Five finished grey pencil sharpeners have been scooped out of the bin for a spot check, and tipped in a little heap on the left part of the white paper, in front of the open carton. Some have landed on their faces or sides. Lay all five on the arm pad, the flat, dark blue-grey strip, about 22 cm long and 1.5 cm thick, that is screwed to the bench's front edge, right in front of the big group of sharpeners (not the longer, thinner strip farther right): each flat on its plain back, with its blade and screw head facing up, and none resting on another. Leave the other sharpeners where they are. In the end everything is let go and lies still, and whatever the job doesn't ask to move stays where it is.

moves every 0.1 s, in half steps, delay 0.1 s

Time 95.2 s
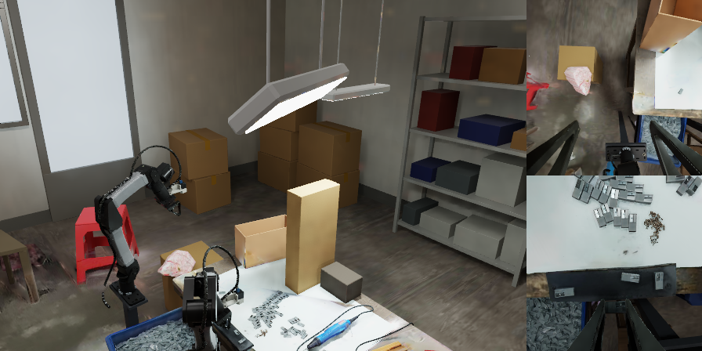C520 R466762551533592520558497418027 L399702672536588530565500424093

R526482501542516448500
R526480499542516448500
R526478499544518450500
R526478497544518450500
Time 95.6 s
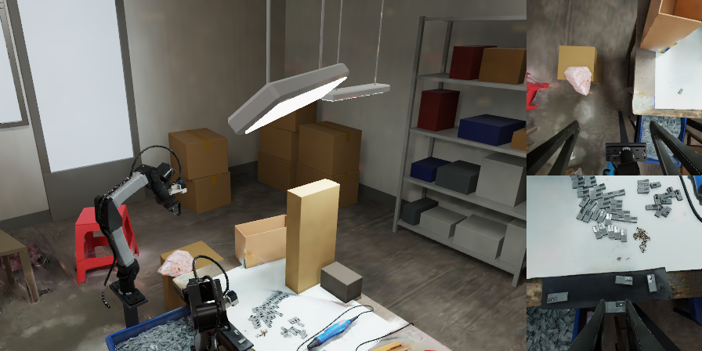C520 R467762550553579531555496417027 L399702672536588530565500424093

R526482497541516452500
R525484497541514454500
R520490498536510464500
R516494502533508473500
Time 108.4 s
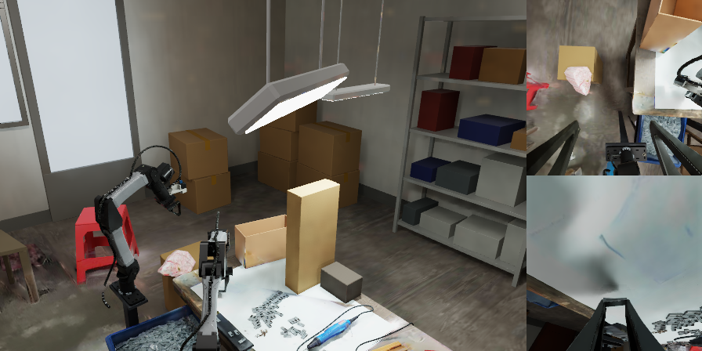C520 R456766608503598482600499509027 L399702672536588530565500424093

R504440500546520503500
R508442505552522504500
R510446505556526502500
R509448507560528501500
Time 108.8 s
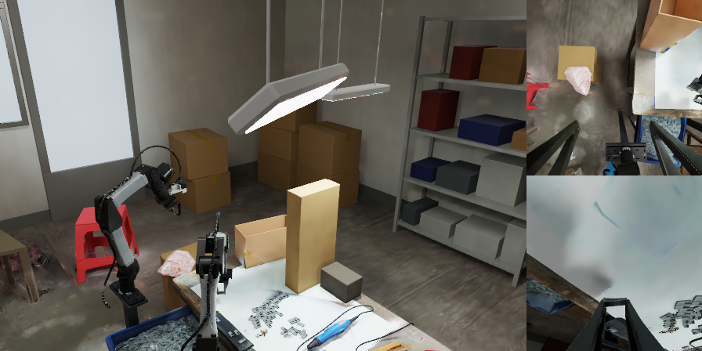C520 R456763600503600493600498500027 L399702672536588530565500424093

R509450507564530499500
R511452507567532497500
R511450507567534495500
R513448511569536492500
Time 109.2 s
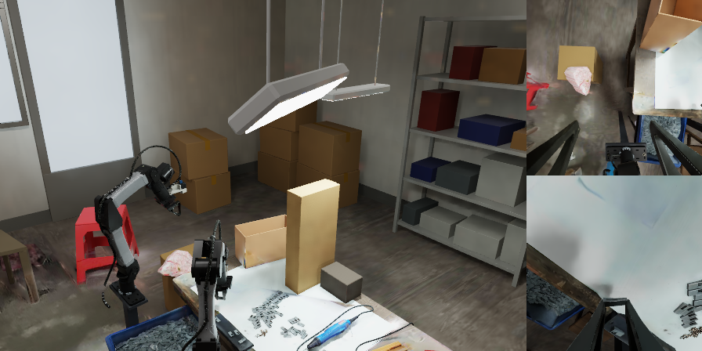C520 R457763591503599511599498486027 L399702672536588530565500424093

R515446510570536490500
R513446507568536487500
R513446507568536485500
R515444506568536483500
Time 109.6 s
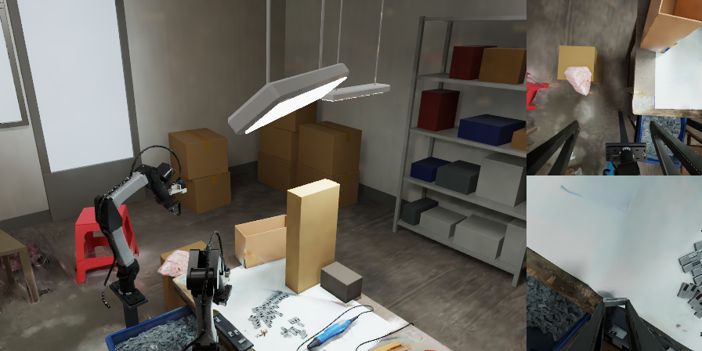C520 R459763582513594531595497470027 L399702672536588530565500424093

R516444502566538481500
R518442500566538481500
R518440498567540479500
R521442492565542479500
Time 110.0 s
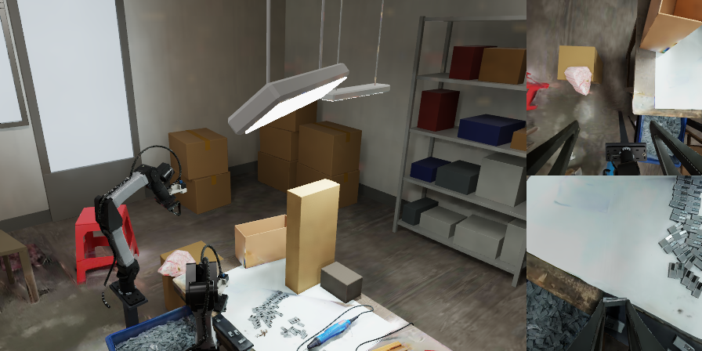C520 R459763575527584547590495457027 L399702672536588530565500424093

R521442490565542477500
R524442486563544477500
R526444483561544477500
R524444479561544477500
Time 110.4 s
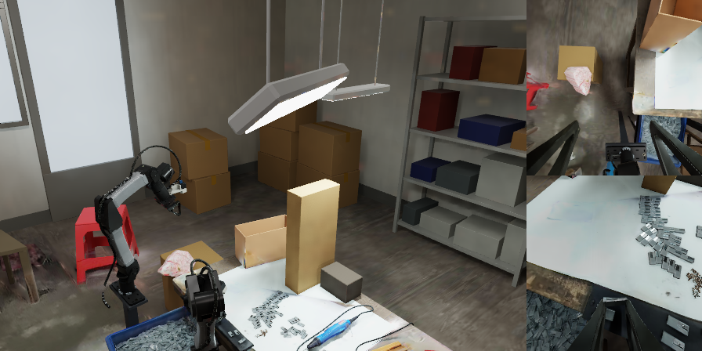C520 R460764568545569556583492444027 L399702672536588530565500424093

R525448477559542476500
R523454476555540478500
R523464476549538479500
R521474476545534479500
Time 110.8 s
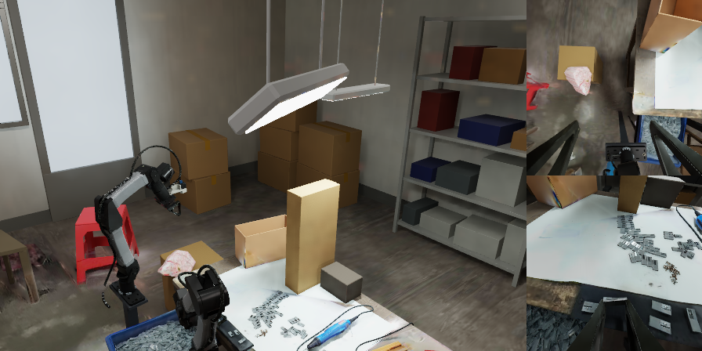C520 R462762563561552560573493432027 L399702672536588530565500424093

R516484484538526484500
R511492495533518492500
R505488507528512497500
R501486510524506501500
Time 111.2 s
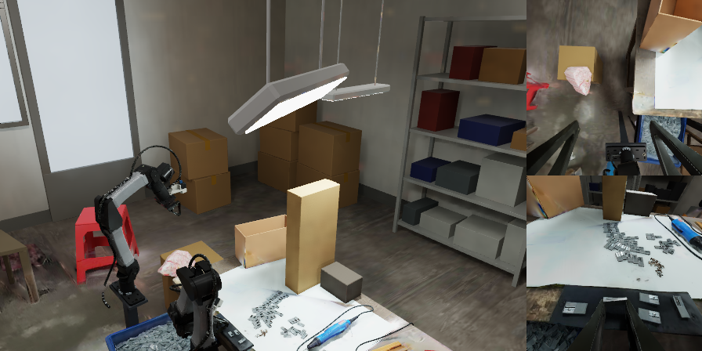C520 R465765558572541556564492424027 L399702672536588530565500424093

R496486516522504502500
R494490515520502502500
R494494515518502500500
R494496513516502500500
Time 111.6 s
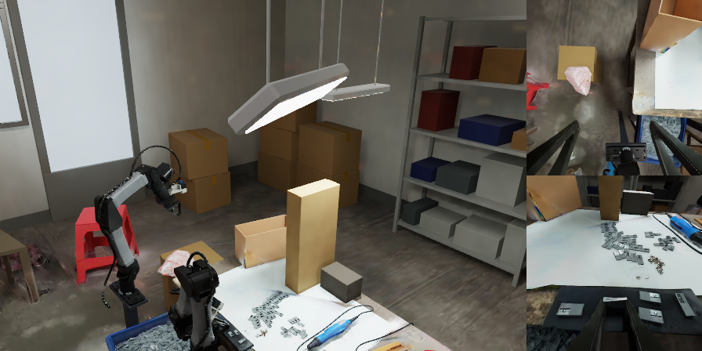C520 R465767558572540556563495423027 L399702672536588530565500424093

R494490515516502500500
R493496513512500503500
R493502511510500503500
R491506509508500503500
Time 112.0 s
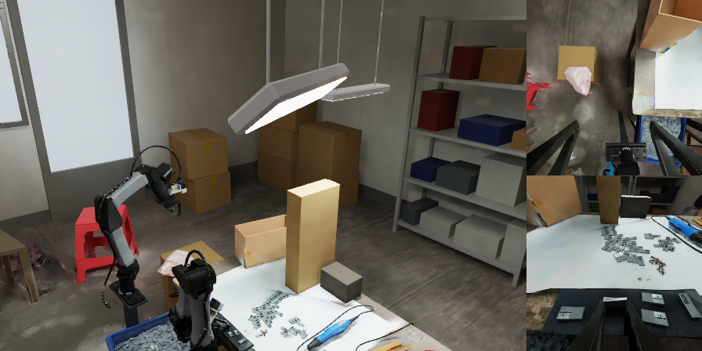C520 R465767559574535558562498422027 L399702672536588530565500424093

R491510509504498504500
R491510507501498506500
R491510507499498508500
R491510507497498508500
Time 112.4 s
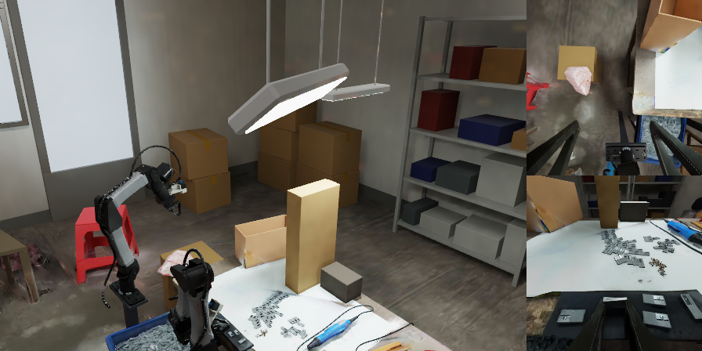C520 R466767560575531559562501421027 L399702672536588530565500424093

R491510505495498508500
R489510505495498508500
R489510505495498508500
R491510505495498508500
R491510505495498508500
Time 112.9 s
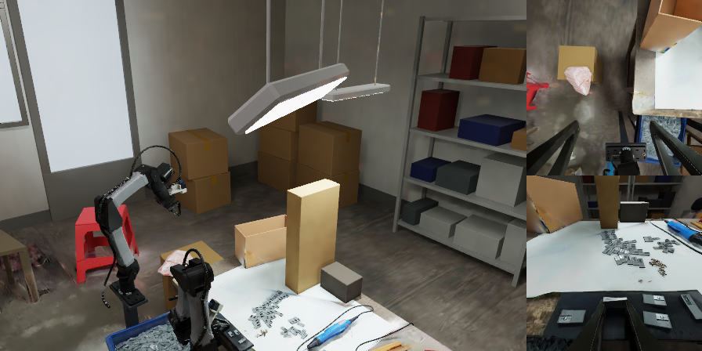C520 R466767560575531559561501421027 L399702672536588530565500424093

R491508505497498508500
R491508505497498508500
R491508505497498508500
R491508505497498508500
R491510505497498508500
R491508505497498508500
R491508505497498508500
R492508503495498508500
R496504504497498508517
R500500502497498508517
R498500502497498508511
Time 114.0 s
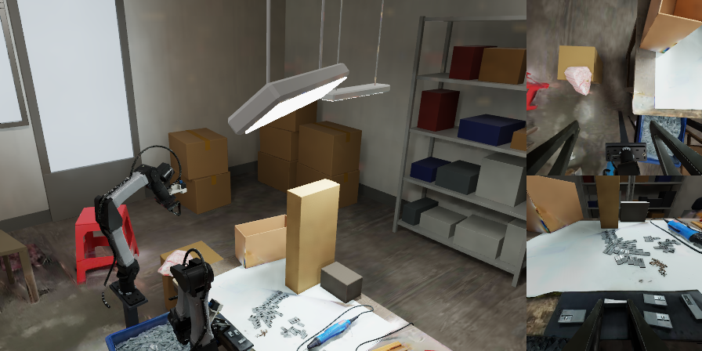C520 R465767560574532559562501421038 L399702672536588530565500424093

R498500502497498506500
hold
hold
hold
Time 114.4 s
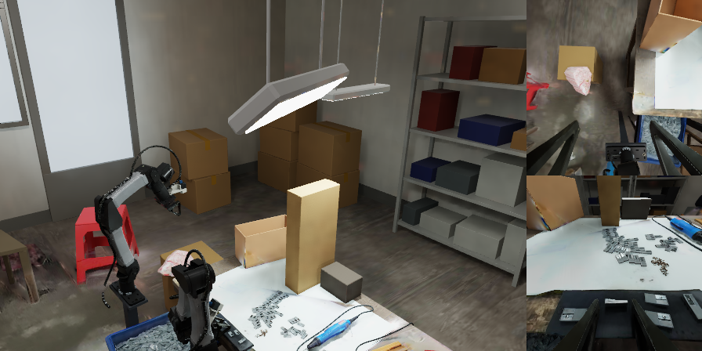C520 R465767560573534559562501422043 L399702672536588530565500424093

R500496500
R500494500
R500490500
R502486498500500502500
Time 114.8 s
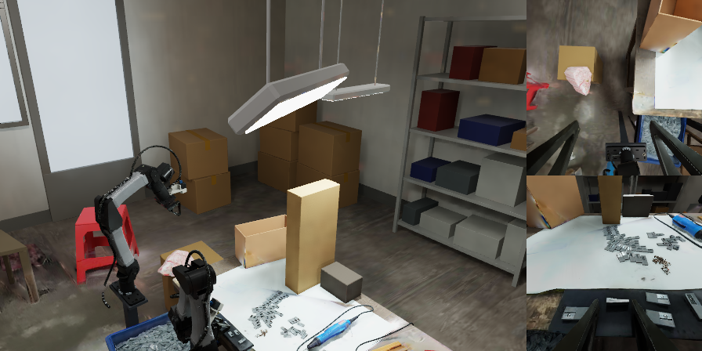C520 R465768560572536559563501422043 L399702672536588530565500424093

R504476498498502504500
R504468500498502504500
R506464503493502507500
R506464505489502511500
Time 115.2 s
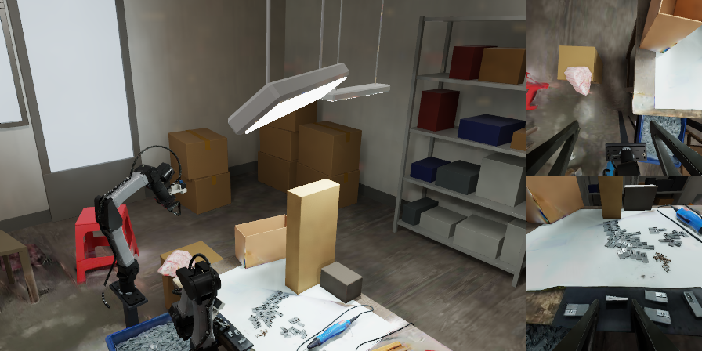C520 R464767560569542558564502423043 L399702672536588530565500424093

R508468505482502516500
R508474503478502520500
R506480501474500521500
R504484500473498523500
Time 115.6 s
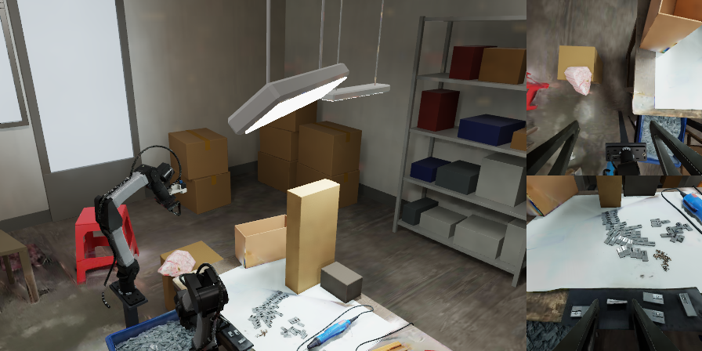C520 R465764560562558552563503422043 L399702672536588530565500424093

R504486500473498525500
R504488502473498525500
R502488504473498527500
R502488504473496527500
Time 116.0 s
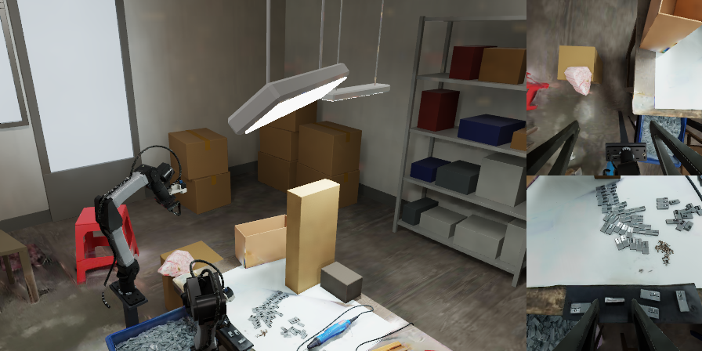C520 R465763559551575542562502421043 L399702672536588530565500424093

R502486504475496527500
R502488504475496527500
R502490504473496527500
R502492504473496527500
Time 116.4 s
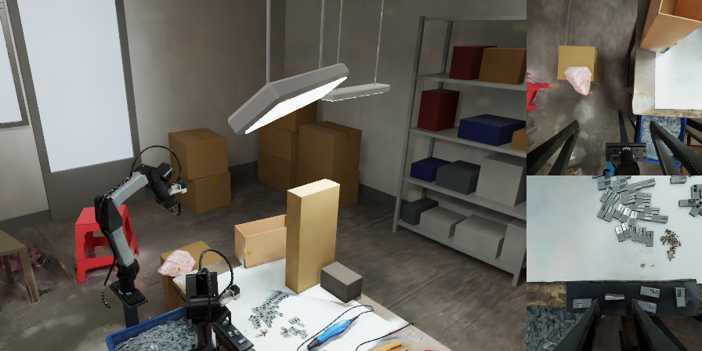C520 R465762559536588530562502421043 L399702672536588530565500424093

R502492504473496527500
R502490502473496527500
R504490502473496527500
R504490500473496527500
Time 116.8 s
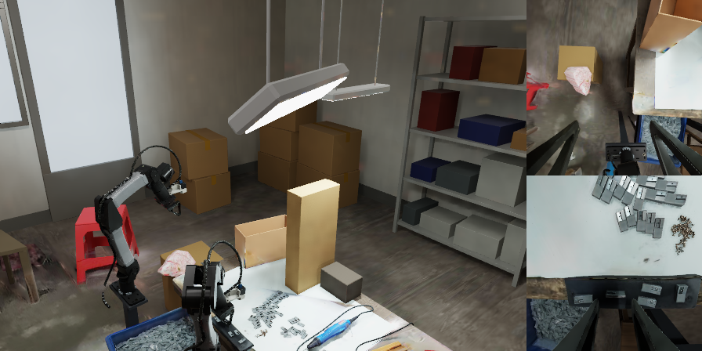C520 R465762560518597516562501421043 L399702672536588530565500424093

R504492500473496529500
R504492498471496529500
R504492498471496527500
R505492494471496527500
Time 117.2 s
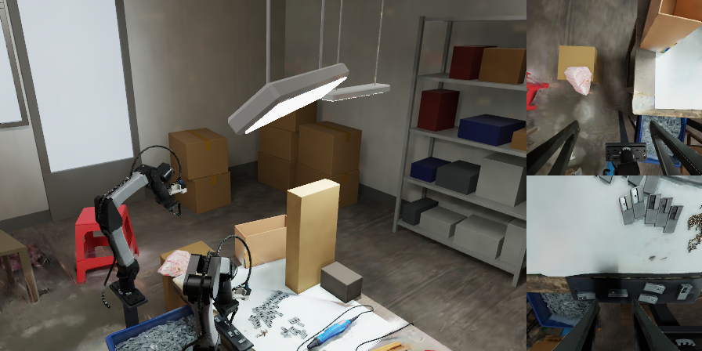C520 R465762561500600502562502421043 L399702672536588530565500424093

R505492492471496525500
R505492490471496525500
R505492490478496518500
R505492489483496512500
